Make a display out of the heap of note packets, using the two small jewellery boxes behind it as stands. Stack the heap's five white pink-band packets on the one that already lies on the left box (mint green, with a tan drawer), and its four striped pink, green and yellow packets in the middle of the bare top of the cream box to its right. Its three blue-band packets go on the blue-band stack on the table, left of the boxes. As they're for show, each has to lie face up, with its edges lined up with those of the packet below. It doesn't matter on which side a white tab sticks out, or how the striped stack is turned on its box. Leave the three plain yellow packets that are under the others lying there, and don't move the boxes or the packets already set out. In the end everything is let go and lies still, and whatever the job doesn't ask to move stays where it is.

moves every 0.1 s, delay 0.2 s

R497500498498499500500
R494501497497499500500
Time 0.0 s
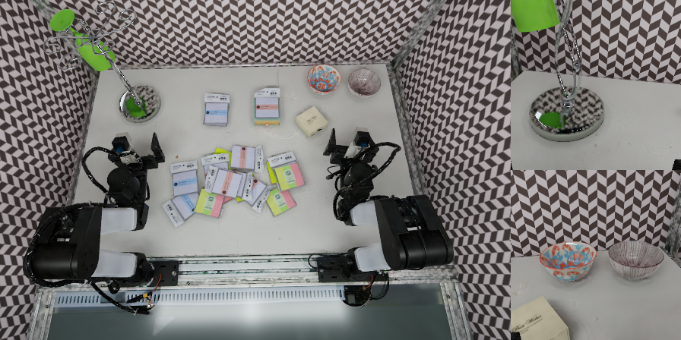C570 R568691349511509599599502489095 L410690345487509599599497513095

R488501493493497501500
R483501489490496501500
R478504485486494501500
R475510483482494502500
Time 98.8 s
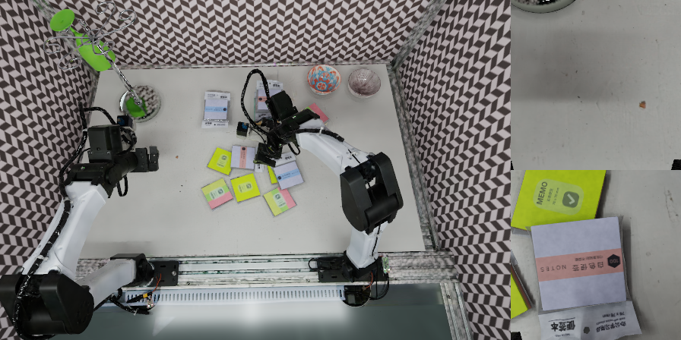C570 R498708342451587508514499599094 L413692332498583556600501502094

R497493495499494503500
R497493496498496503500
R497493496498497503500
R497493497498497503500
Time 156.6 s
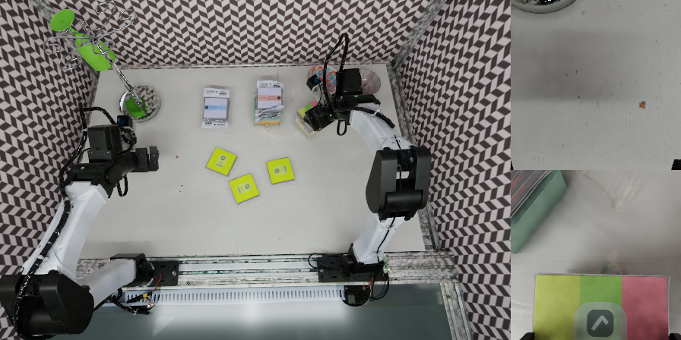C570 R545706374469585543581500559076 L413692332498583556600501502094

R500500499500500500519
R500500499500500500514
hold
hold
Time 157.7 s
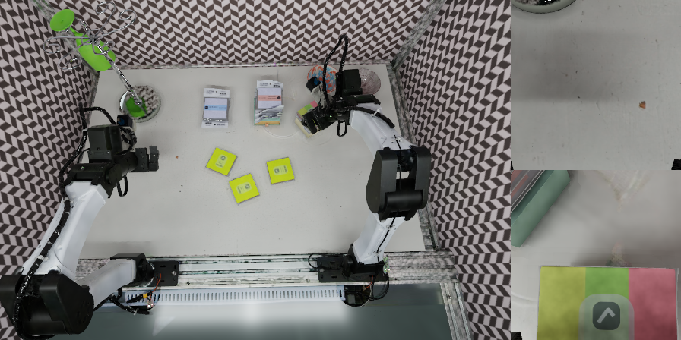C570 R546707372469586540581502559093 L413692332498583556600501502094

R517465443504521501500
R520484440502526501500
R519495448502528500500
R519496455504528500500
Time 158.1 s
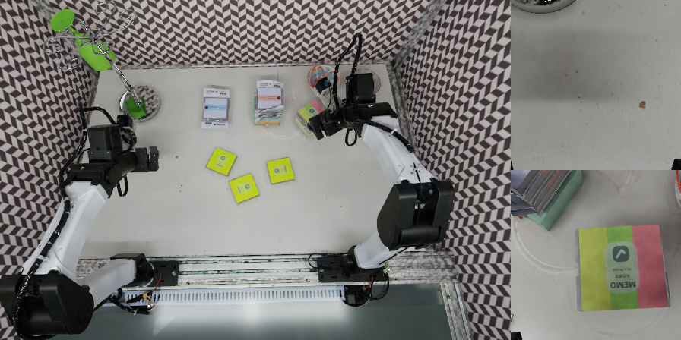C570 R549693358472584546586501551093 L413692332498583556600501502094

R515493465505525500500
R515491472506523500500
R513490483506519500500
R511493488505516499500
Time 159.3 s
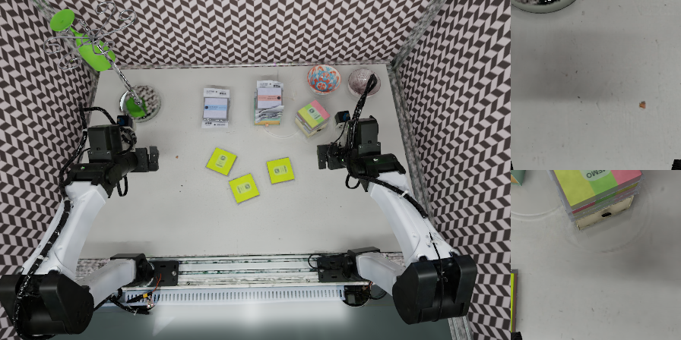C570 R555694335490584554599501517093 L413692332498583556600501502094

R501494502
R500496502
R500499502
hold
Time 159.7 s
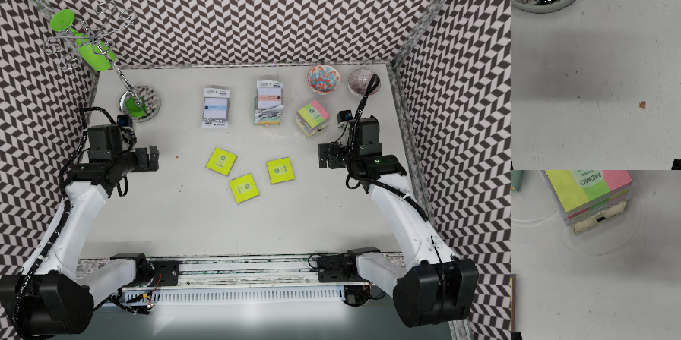C570 R556692336491582556599501515093 L413692332498583556600501502094

hold
hold
hold
hold
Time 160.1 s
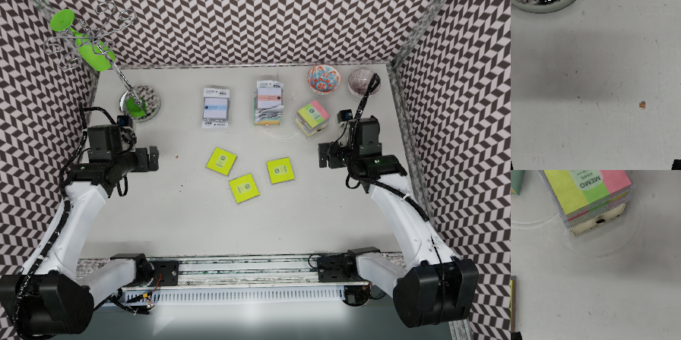C570 R556692336491582556599501515093 L413692332498583556600501502094

hold
hold
hold
hold
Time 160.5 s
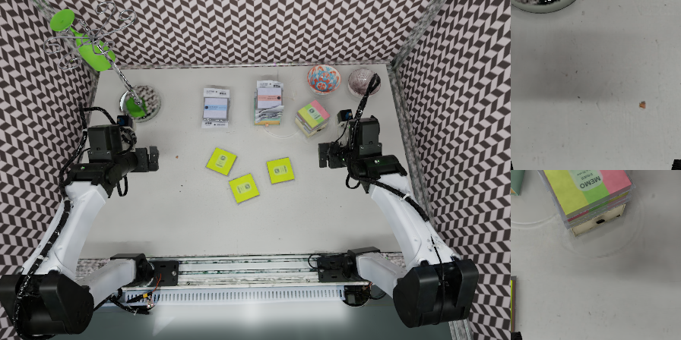C570 R556692336491582556599501515093 L413692332498583556600501502094

hold
hold
hold
hold
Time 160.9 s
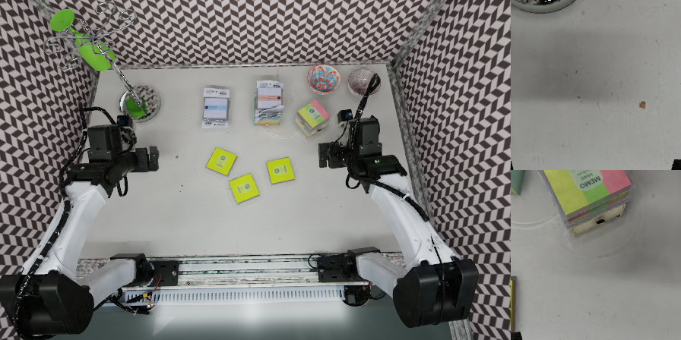C570 R556692336491582556599501515093 L413692332498583556600501502094

hold
hold
hold
hold
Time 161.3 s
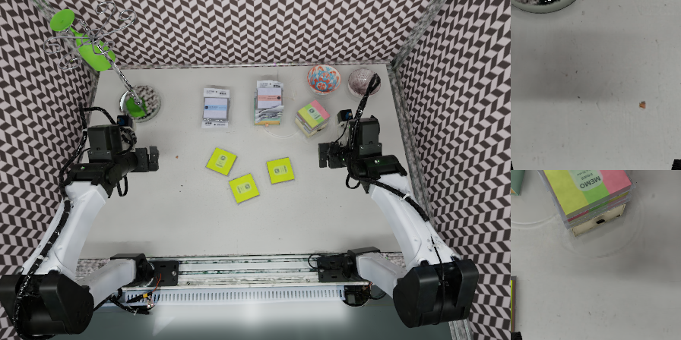C570 R556692336491582556599501515093 L413692332498583556600501502094

done
